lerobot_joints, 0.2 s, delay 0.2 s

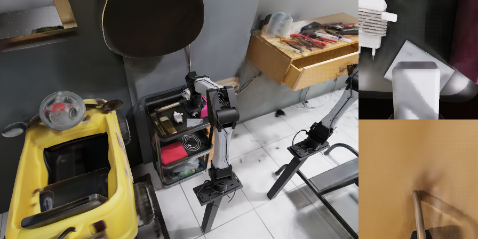R joints -75 104 65 22 -48 71, 248 -713 227, 89 -42 -19, -21 -1 -98, 6. L joints -9 104 81 -53 3 -16, 386 203 107, 22 -9 -97, 10 -99 11, 30. Camera -314 601 912, 62 -28 -73, -41 -91 0
{"right_j1.pos": -75.3, "right_j2.pos": 103.8, "right_j3.pos": 64.9, "right_j4.pos": 22.3, "right_j5.pos": -48.4, "right_j6.pos": 71.2, "right_grip.pos": 6, "left_j1.pos": -8.7, "left_j2.pos": 104.5, "left_j3.pos": 80.7, "left_j4.pos": -52.8, "left_j5.pos": 3.4, "left_j6.pos": -15.8, "left_grip.pos": 32}

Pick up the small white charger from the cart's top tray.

{"right_j1.pos": -87.7, "right_j2.pos": 100.2, "right_j3.pos": 63.0, "right_j4.pos": 14.5, "right_j5.pos": -57.6, "right_j6.pos": 65.1, "right_grip.pos": 0, "left_j1.pos": -8.5, "left_j2.pos": 103.0, "left_j3.pos": 81.7, "left_j4.pos": -54.6, "left_j5.pos": 5.2, "left_j6.pos": -14.5, "left_grip.pos": 0}
